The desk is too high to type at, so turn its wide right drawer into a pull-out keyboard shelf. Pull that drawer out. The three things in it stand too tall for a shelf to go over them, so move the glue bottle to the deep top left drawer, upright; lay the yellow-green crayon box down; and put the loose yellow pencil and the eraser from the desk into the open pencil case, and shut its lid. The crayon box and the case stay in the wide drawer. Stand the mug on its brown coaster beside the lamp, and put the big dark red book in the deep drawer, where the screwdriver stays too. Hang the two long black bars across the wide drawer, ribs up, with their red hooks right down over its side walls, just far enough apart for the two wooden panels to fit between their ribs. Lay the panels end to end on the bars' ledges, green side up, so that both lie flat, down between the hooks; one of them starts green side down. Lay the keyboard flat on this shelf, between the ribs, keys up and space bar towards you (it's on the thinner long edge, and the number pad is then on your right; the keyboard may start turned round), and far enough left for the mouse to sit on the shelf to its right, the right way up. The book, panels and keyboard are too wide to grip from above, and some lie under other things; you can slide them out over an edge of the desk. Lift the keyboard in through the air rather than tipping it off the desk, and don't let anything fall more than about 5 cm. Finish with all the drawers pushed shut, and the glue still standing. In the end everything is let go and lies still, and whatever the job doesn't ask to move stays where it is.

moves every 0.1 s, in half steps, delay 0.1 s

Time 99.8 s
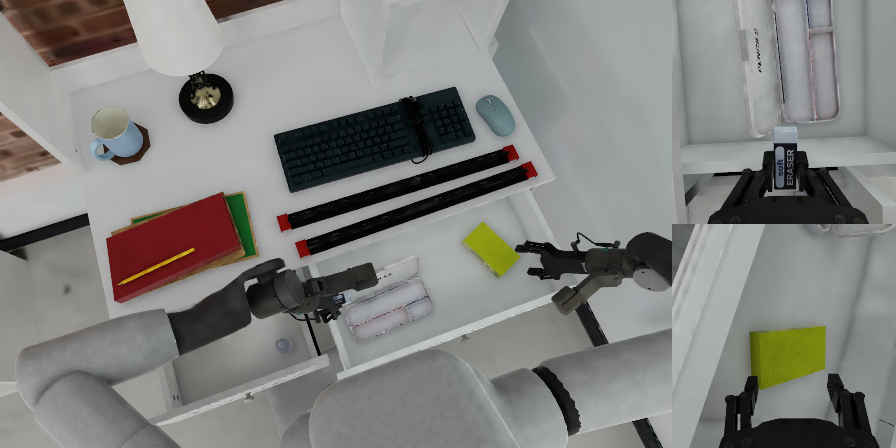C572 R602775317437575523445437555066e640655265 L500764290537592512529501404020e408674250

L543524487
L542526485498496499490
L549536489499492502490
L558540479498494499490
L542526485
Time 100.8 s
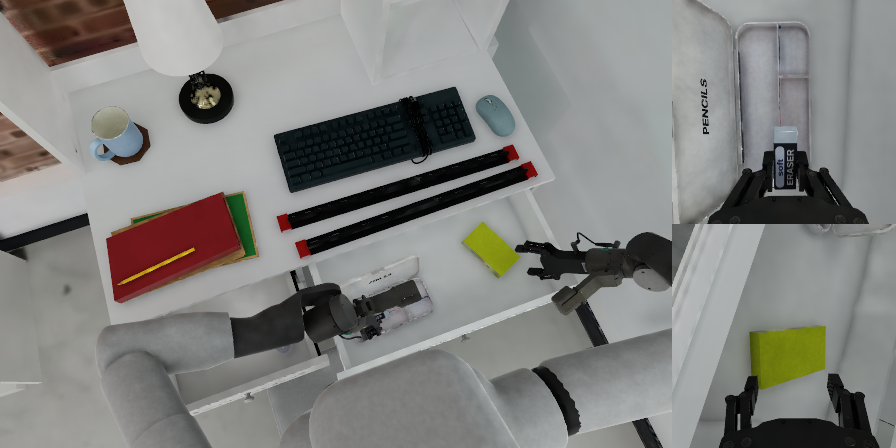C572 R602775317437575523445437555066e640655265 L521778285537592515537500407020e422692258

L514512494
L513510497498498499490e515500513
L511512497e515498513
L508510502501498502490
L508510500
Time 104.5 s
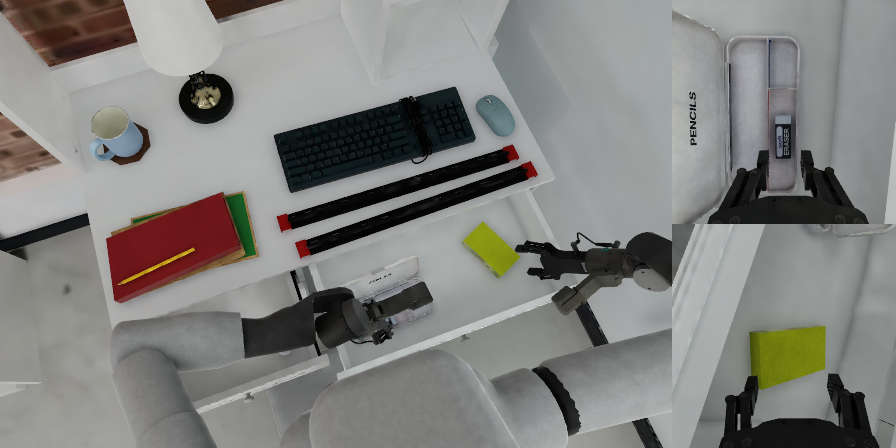C572 R602775317437575523445437555066e640655265 L525775283536592515539499408029e424693259

L453474512499500498490
L437470518500500500494
L435468517501500498500
L433470516
L453482512
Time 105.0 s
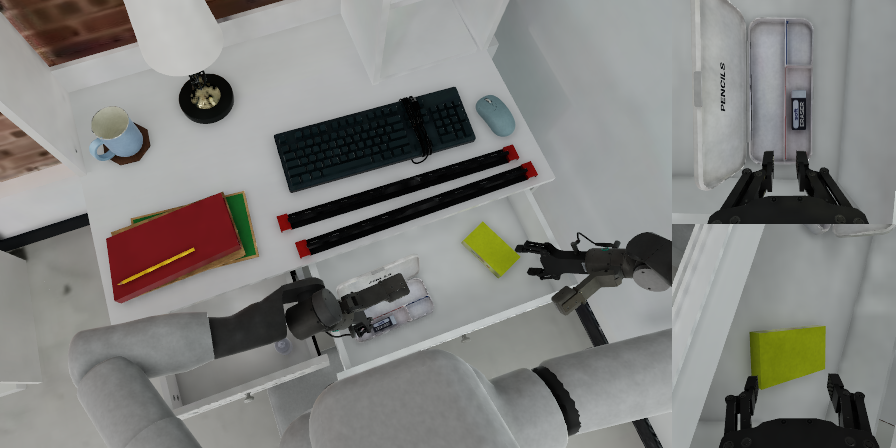C572 R602775317437575523445437555066e640655265 L513769286538591514539498408021e415685255

L454484510502498501500
L443478509
L429476515501498498500e459450461
L454484510
L451486511
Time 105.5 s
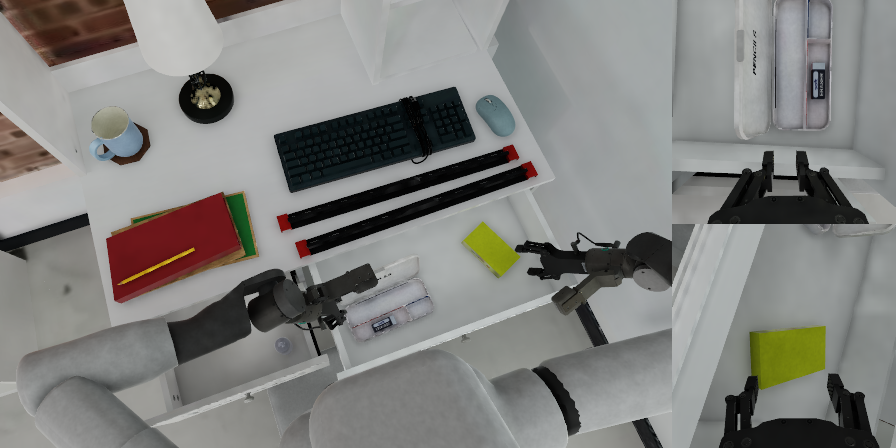C572 R602775317437575523445437555066e640655265 L500763289539591515540498408021e405675247

L443480509500498500500
L429476515
L454484510
L451486511502498499500
L439484510
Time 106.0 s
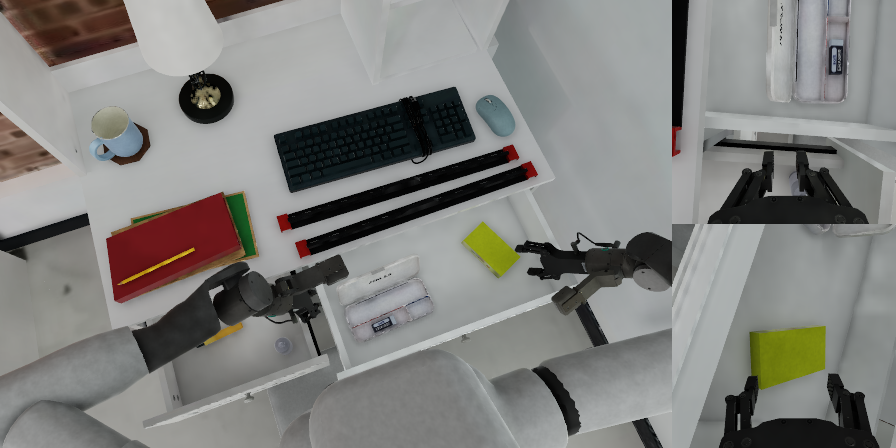C572 R602775317437575523445437555066e640655265 L487758291540590516541498409021e399668239

L428480513
L451486511
L449488513e487498463
L439484512500498500500e486498454
L429482515501494498500
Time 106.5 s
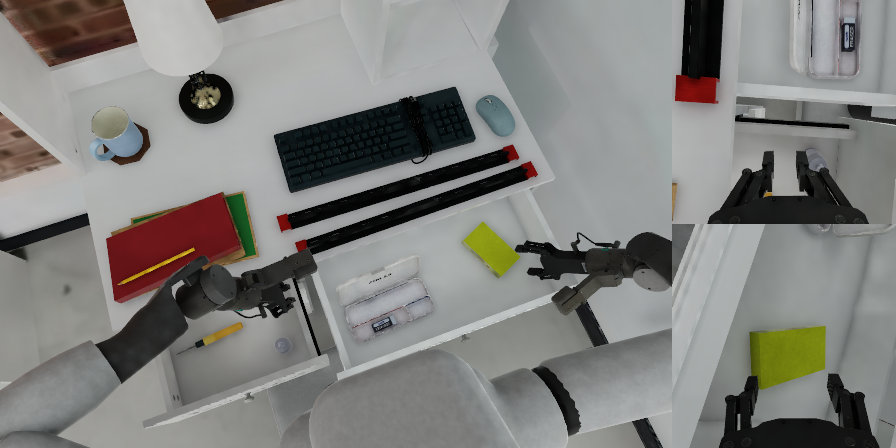C572 R602775317437575523445437555066e640655265 L471754293540590516541498409021e395663228

L453488512
L449488513
L437484511
L423482516502496501500
L449490511
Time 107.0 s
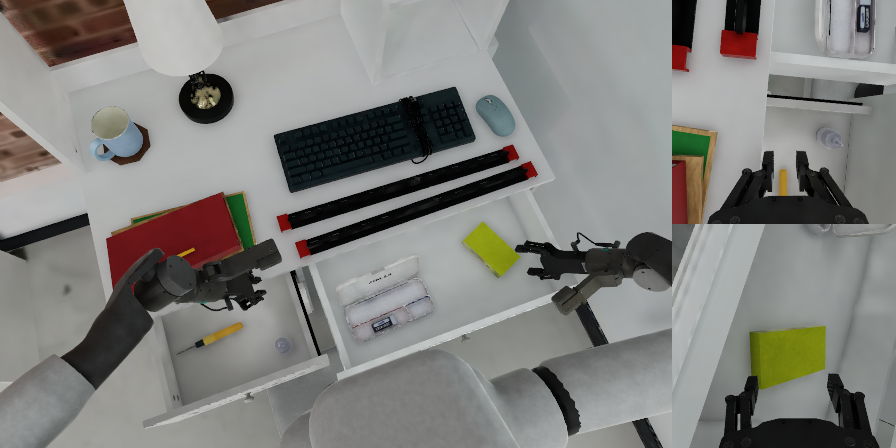C572 R602775317437575523445437555066e640655265 L458750296541590517542498409021e393661221

L450490509
L439486510500498500500
L425484516
L449490511
L449492511500496500500e498508485
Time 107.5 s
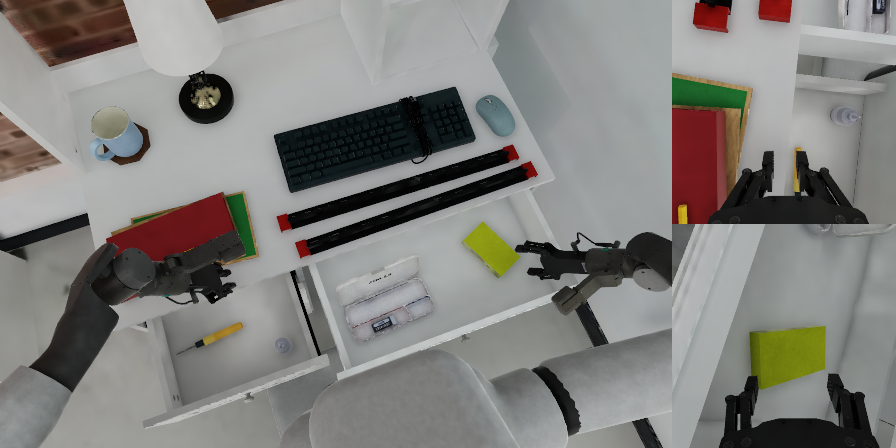C572 R602775317437575523445437555066e640655265 L443746299541589519543499410021e392660215

L437490509e499510483
L426488512501496498500
L450494509
L448496508
L437492509
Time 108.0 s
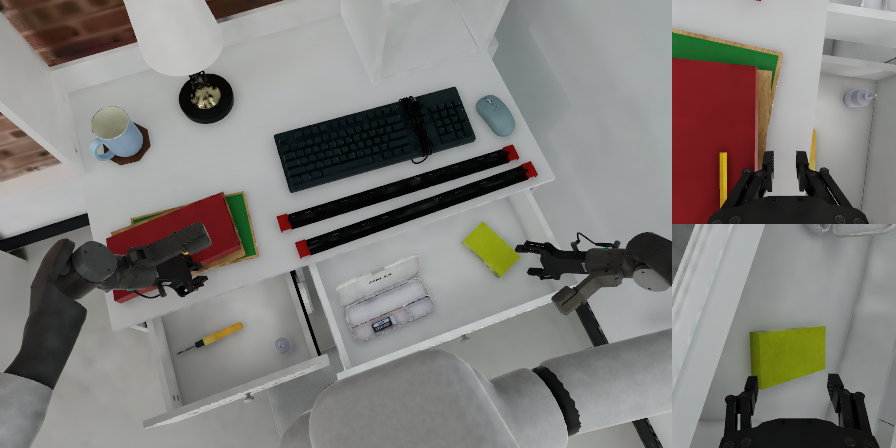C572 R602775317437575523445437555066e640655265 L431743301542589519544498410021e392660213

L428490513502498501500
L447494510
L457500506
L461502506
L462502504
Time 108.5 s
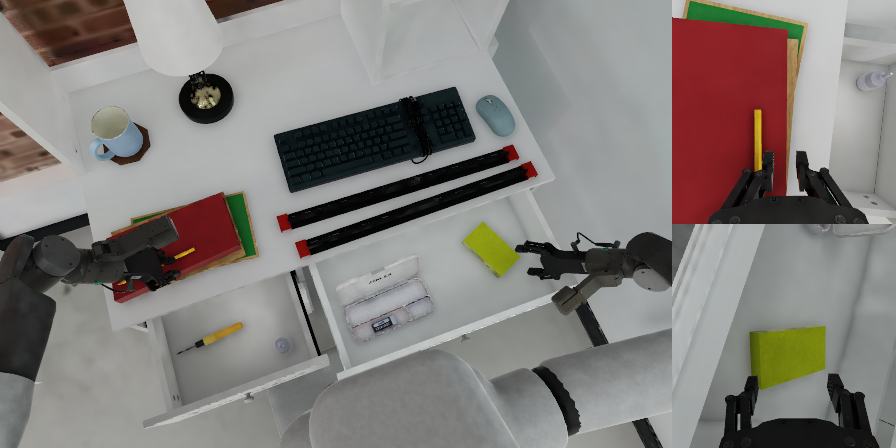C572 R602775317437575523445437555066e640655265 L417741304542588521544500410021e392660214

L468504502500498500500
L475506501
L480506498
L484506500
L484506500
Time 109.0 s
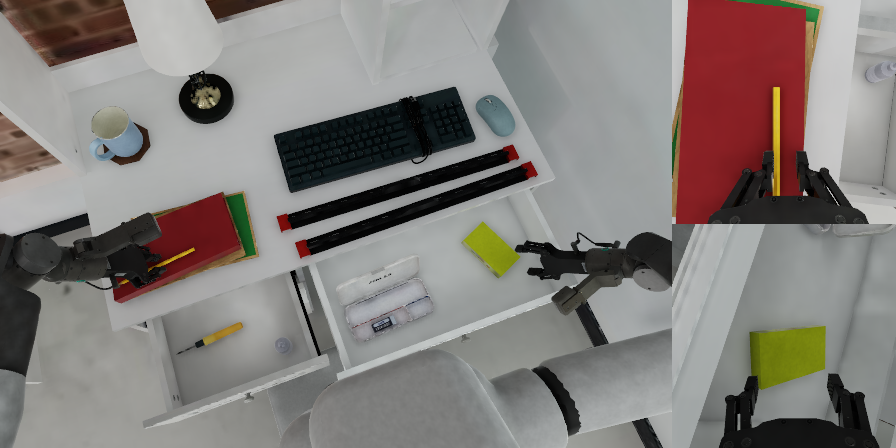C572 R602775317437575523445437555066e640655265 L411741305542588522545501411021e392660215

L484506498
L484504498
L490504497
L497506497
L499506496
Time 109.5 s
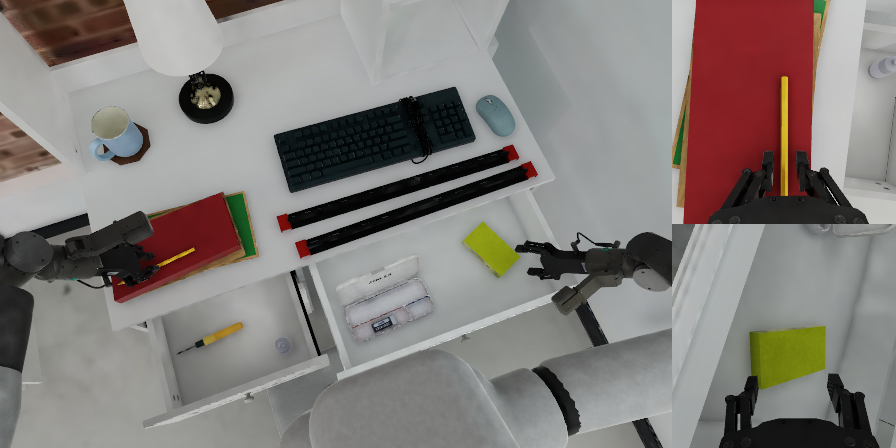C572 R602775317437575523445437555066e640655265 L408741306542588522545500411021e392660215

L499506496
L499506496
L499506496
L499504498
hold
hold
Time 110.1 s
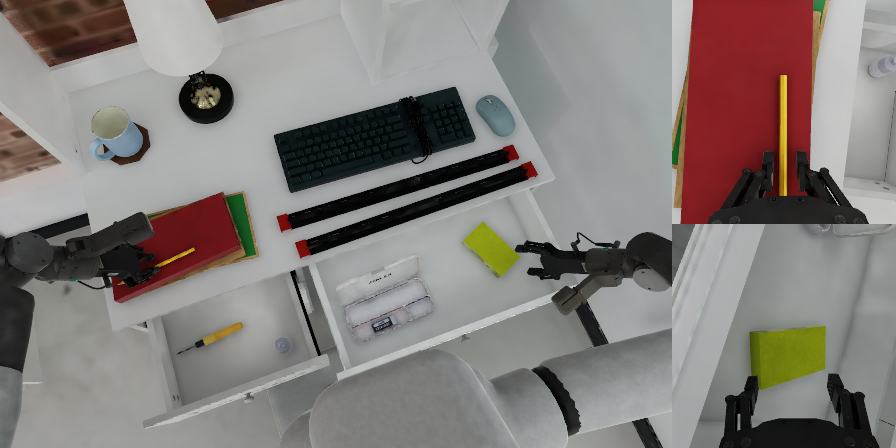C572 R602775317437575523445437555066e640655265 L408742305542588521545500411021e392660216

hold
L500510500
L500518500
L500526500
L501528502502500501500
L501518502
L500506500
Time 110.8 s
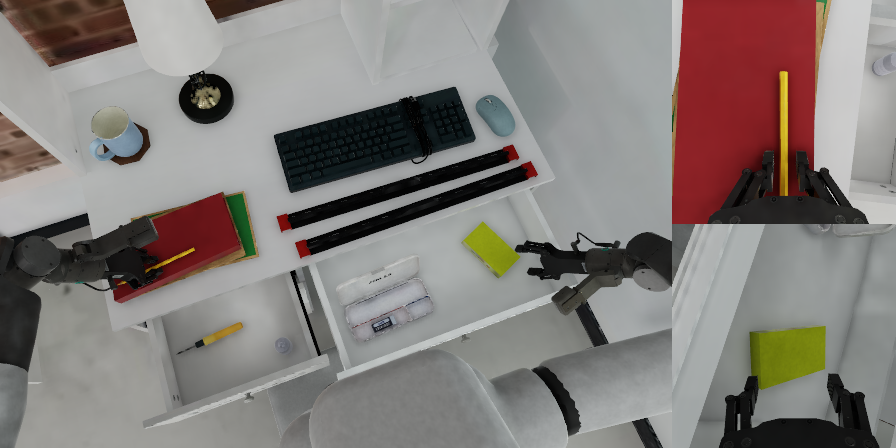C572 R602775317437575523445437555066e640655265 L408746305542588521545500411021e392662217

L500506500500498500489
L500508500499498502489
L498510499499500502483
L498510499500500500489
L498508499500500500495
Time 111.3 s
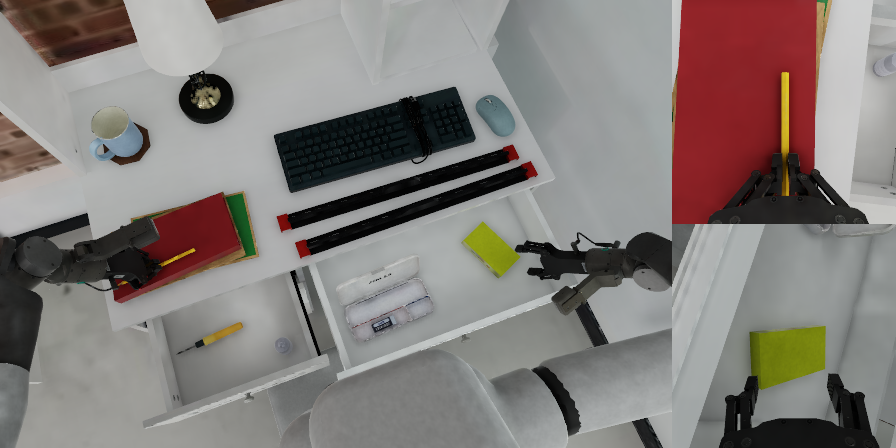C572 R602775317437575523445437555066e640655265 L408747305542588522545501411006e392662217

L499506498499500502495
L499486498499498502495
L499464498
L498440499
L500428506
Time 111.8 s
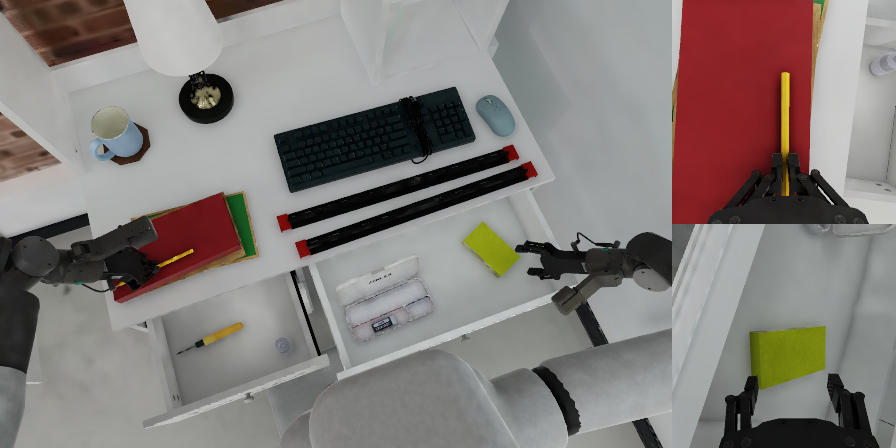C572 R602775317437575523445437555066e640655265 L408743304541589521546500411005e392661215

L500452508
L500480506
L500494500
L500496500
L501496502
L501494502
L499496502
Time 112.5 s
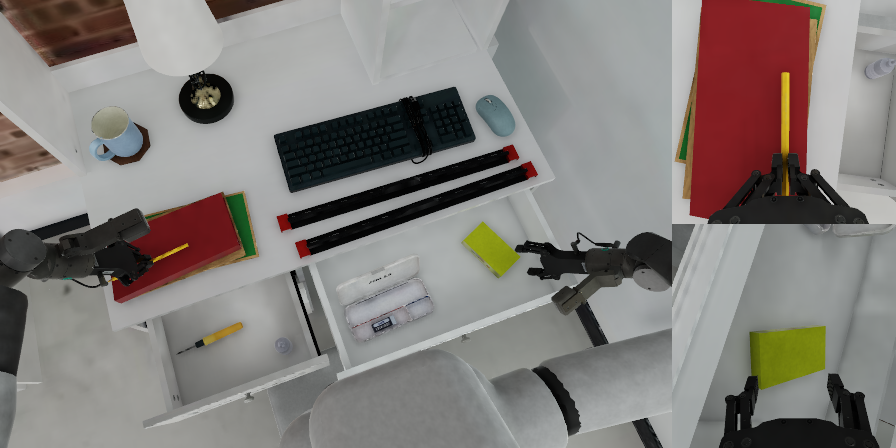C572 R602775317437575523445437555066e640655265 L408736305541589522546501411005e392659214

hold
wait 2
L527506493502504499495
L552512486505506497495
L568516482504508499495
L570518480506506500495
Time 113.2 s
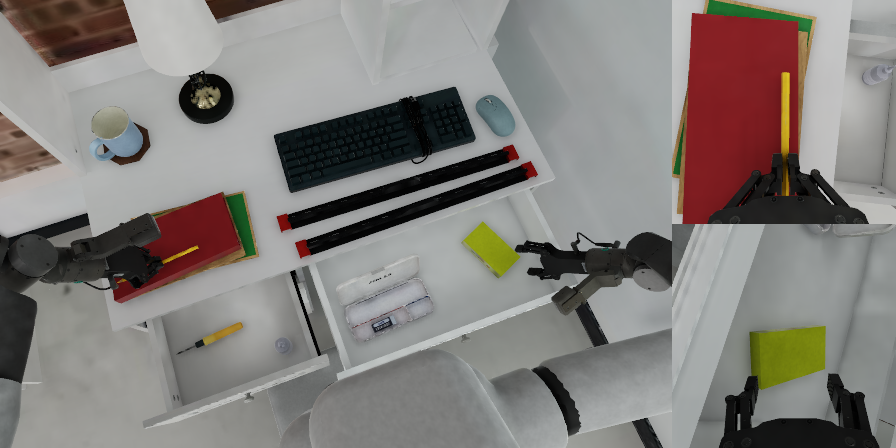C572 R602775317437575523445437555066e640655265 L416737304542588523543504410005e392659211

L572520481506506500495
L546516484
L549512489503504503495
L561514490507504504495
L575516484505506504495
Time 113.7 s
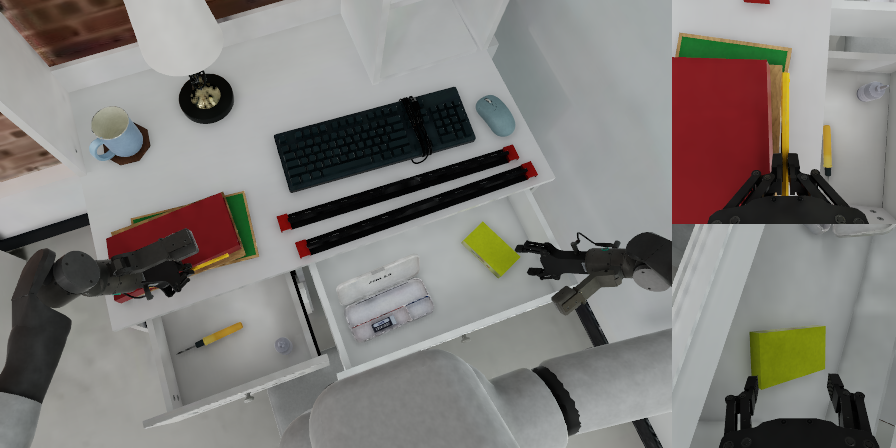C572 R602775317437575523445437555066e640655265 L429740302542587527540509409005e392660208

L547512486
L549510487501504502495
L561514490505504504495
L577516486505506504495
L551512487
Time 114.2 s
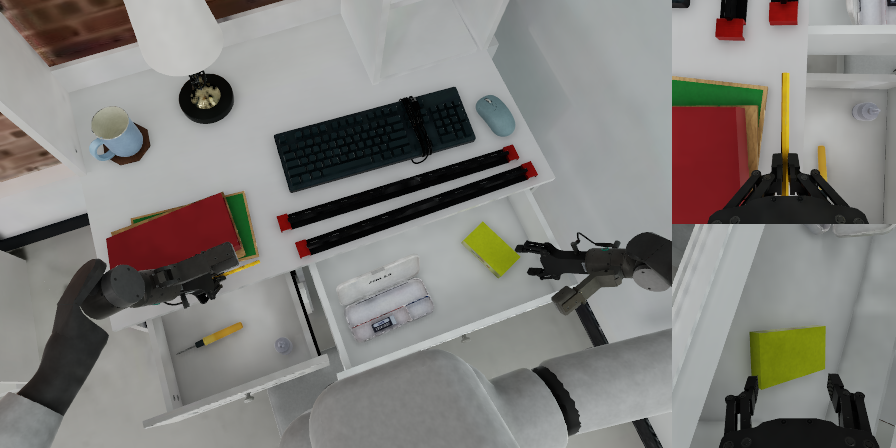C572 R602775317437575523445437555066e640655265 L444742300539587530537515408005e392661208

L551510487501504502495e499514510
L561512490505504505495e501518517
L579514487505506504495
L553510490
L553510488501504502495
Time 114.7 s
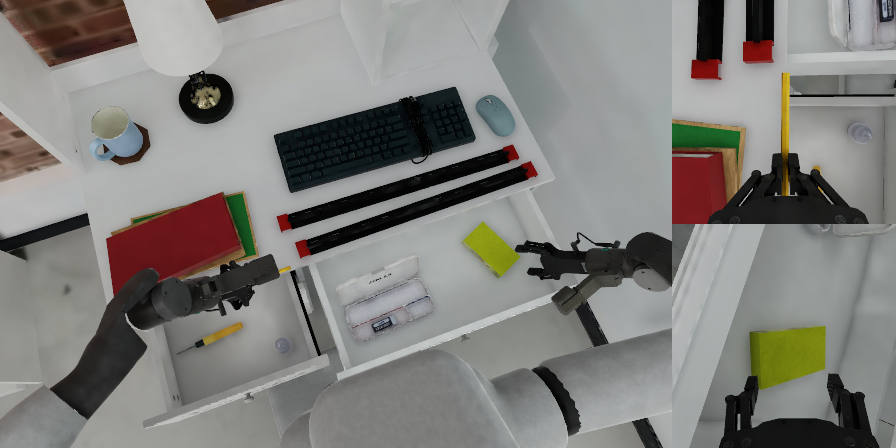C572 R602775317437575523445437555066e640655265 L459745297537587532533520408005e392664212

L563514491503504503495
L579516485503506503495
L551512489
L553512490500504500495
L560516492501504502495
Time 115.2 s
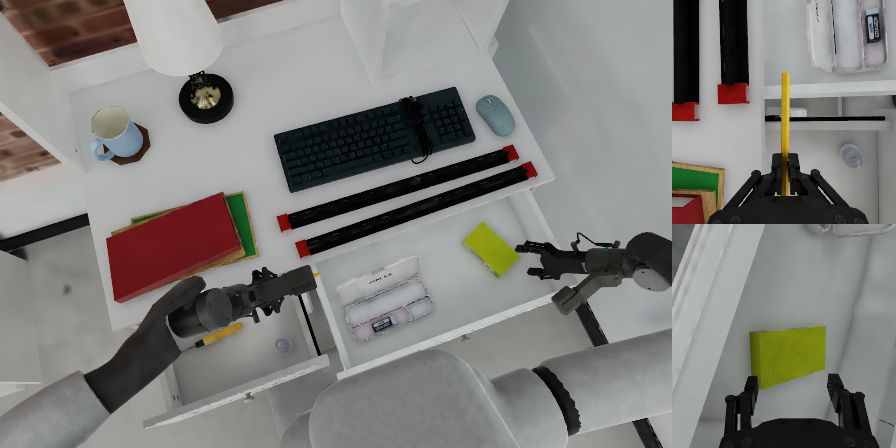C572 R602775317437575523445437555066e640655265 L473748296535587534531524408005e394667222

L575520486501506502495
L551514489e512534530
L551518489502504501495e515540529
L562524493
L575528486501504498495
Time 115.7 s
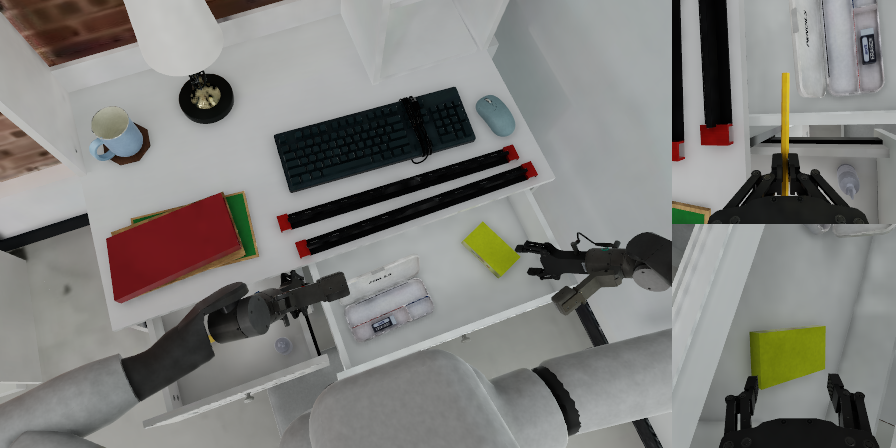C572 R602775317437575523445437555066e640655265 L488752295534587536528527408005e398675232

L548520491
L546526492
L554532499502500501495
L569538492
L544526492
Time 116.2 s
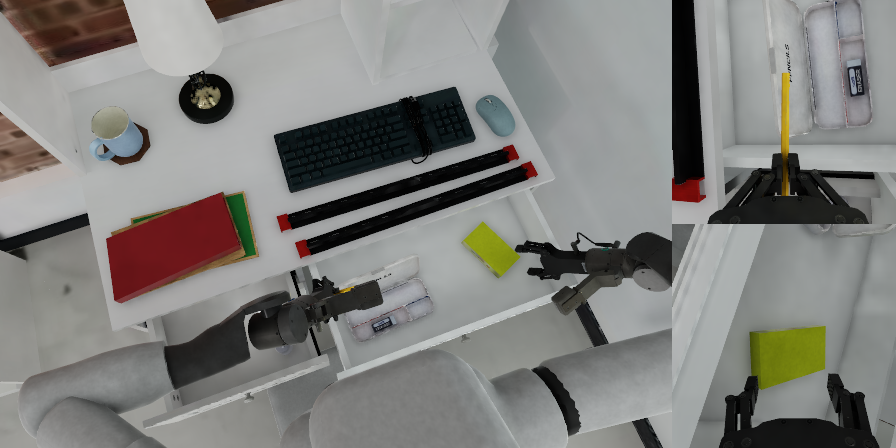C572 R602775317437575523445437555066e640655265 L501757294534586537527529408005e405684241

L541530495501498498495
L549542501505496497495
L562550495e545542531
L537536494e530516527
L534536499501498498495
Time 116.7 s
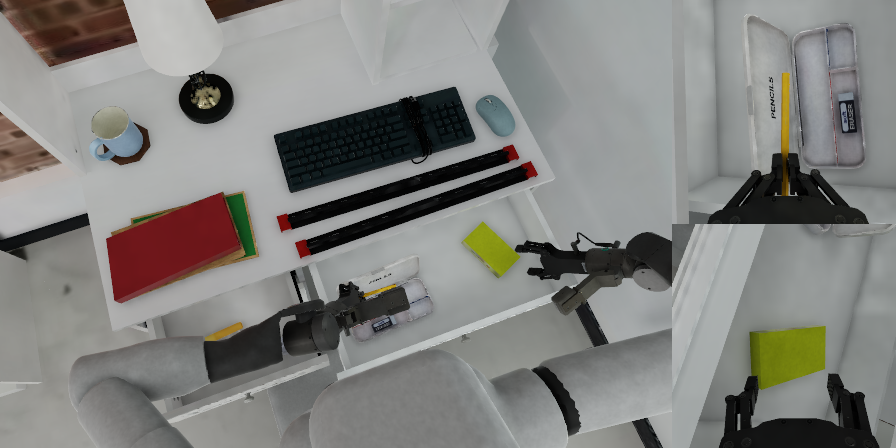C572 R602775317437575523445437555066e640655265 L514767294536585539528530409005e415696248

L540548505503494497495
L548556499501494496495
L532540497
L525534499500496500495e528518510
L524534503502496499495e526516510
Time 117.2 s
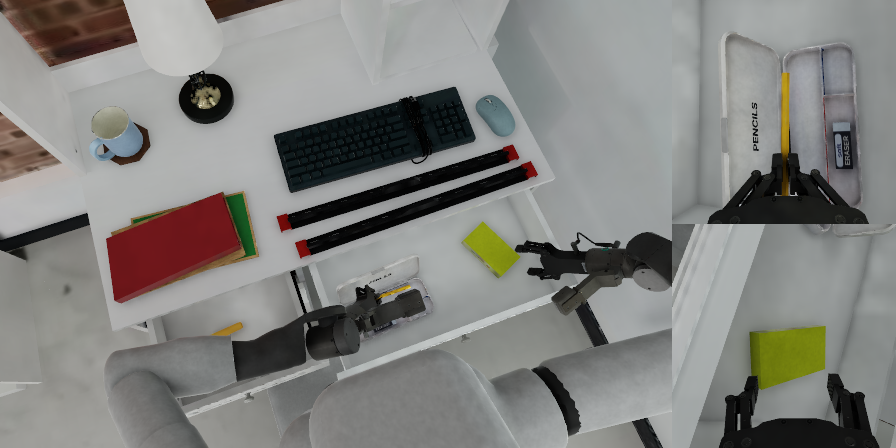C572 R602775317437575523445437555066e640655265 L522775295536583543533532411005e422703250

L521532500502498499495
L515528500
L513522499500498500495
L511518499
L511516499501498498495
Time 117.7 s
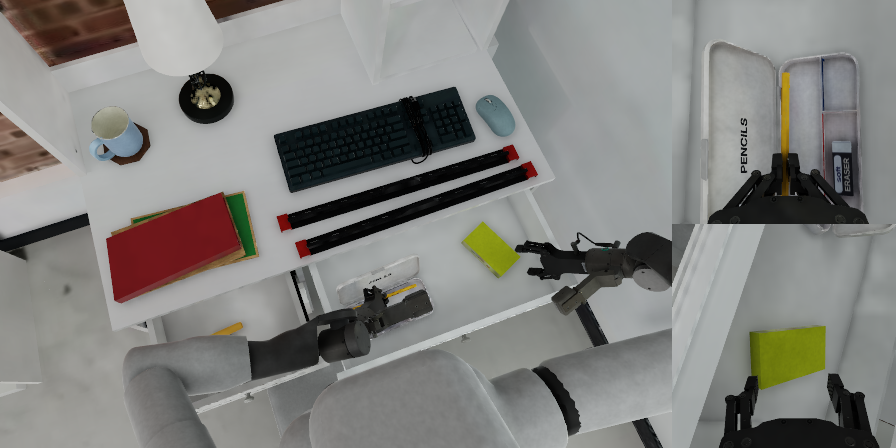C572 R602775317437575523445437555066e640655265 L526781296535582545535533412005e427706251

L510516501
L509516498500498500495
L509516498
L507512498
L502506499
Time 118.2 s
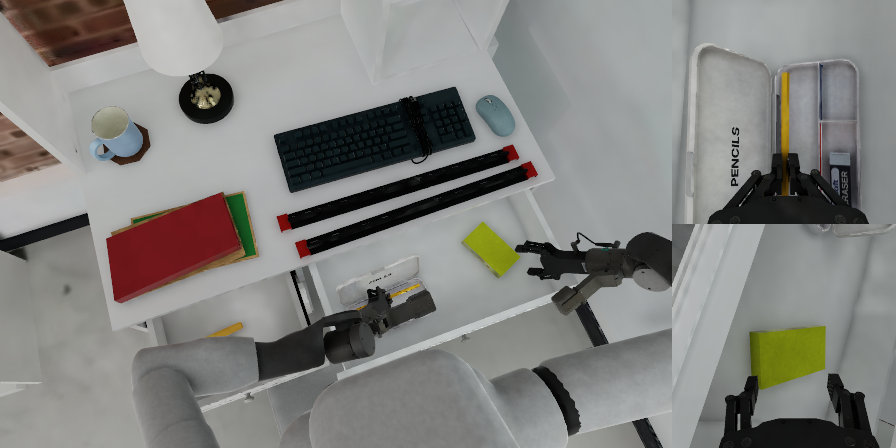C572 R602775317437575523445437555066e640655265 L528784297535582546536533413005e429709251

hold
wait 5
L500520500500498500495
L500542500499496502495
L497548495
L499544496
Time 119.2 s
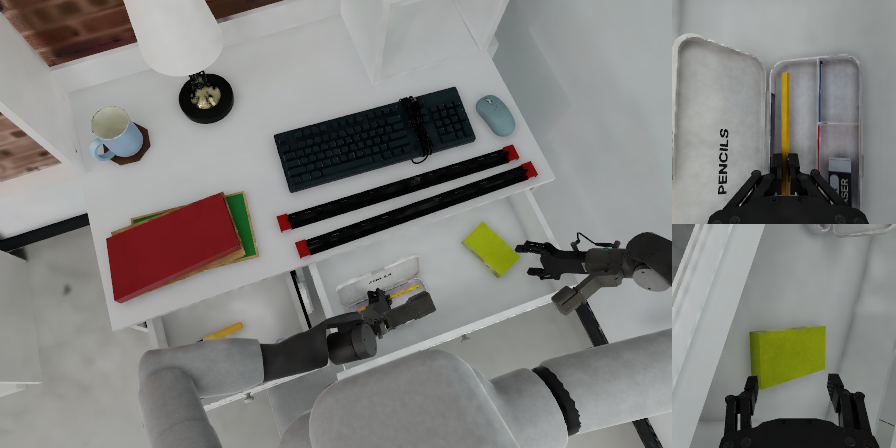C572 R602775317437575523445437555066e640655265 L528790297534582546538533414005e431710250

L499526498
L499510498
L500502500499500502514
L498502499499500502511
L498500499499500502508
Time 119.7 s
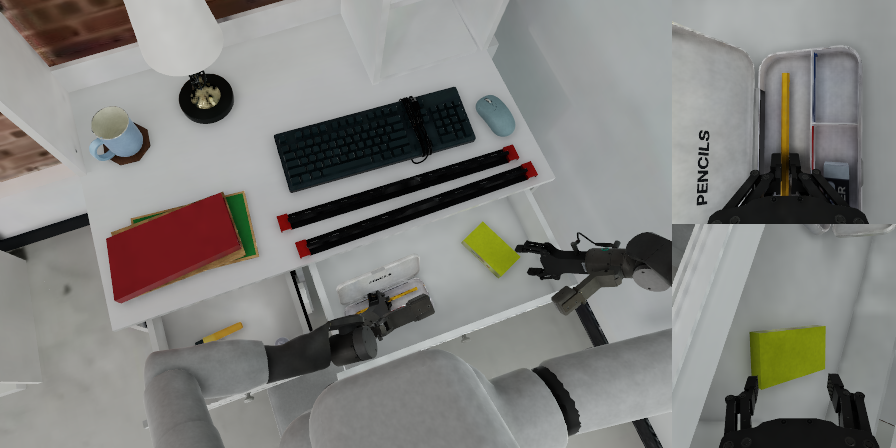C572 R602775317437575523445437555066e640655265 L529794297534582546537533414010e433712250

L497502497
L497502497
hold
L498476499
L498452499
L504422507
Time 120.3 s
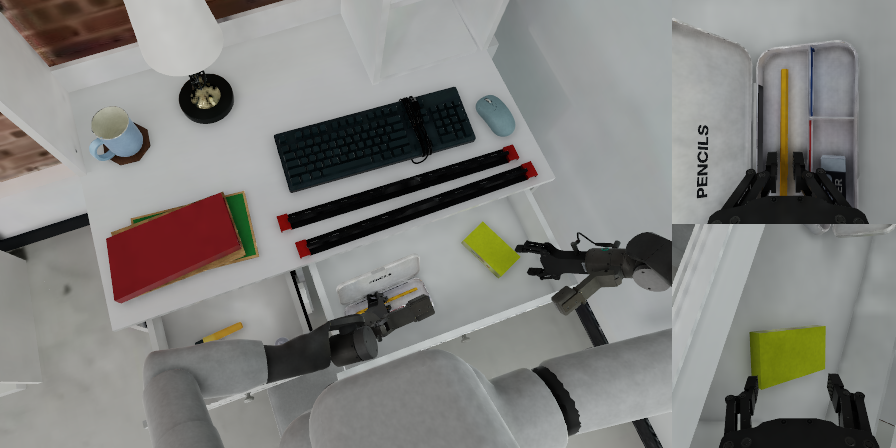C572 R602775317437575523445437555066e640655265 L528792295532584545537532413015e432711250

L506408510
L507438510
L507474510
L502492507
L502492507
